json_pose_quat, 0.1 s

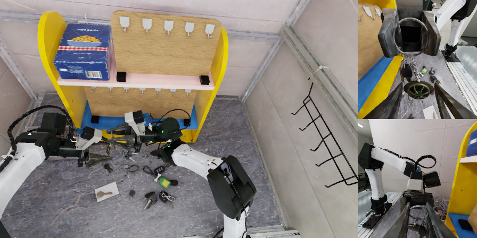R 321 113 308, -15 97 17, 99 16 -1, 31. L 309 127 234, 5 -96 -28, -100 -6 3, 57. Camera 1 2 861, 57 -16 -81, -9 -99 14
{"right": {"position": [0.321, 0.113, 0.308], "rotation": [0.586, -0.420, -0.486, -0.495], "gripper": 0.031}, "left": {"position": [0.309, 0.127, 0.234], "rotation": [0.419, 0.589, -0.543, 0.427], "gripper": 0.057}}

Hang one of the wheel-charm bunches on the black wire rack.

{"right": {"position": [0.326, 0.093, 0.305], "rotation": [0.580, -0.428, -0.479, -0.501], "gripper": 0.021}, "left": {"position": [0.310, 0.138, 0.237], "rotation": [0.422, 0.588, -0.542, 0.426], "gripper": 0.058}}
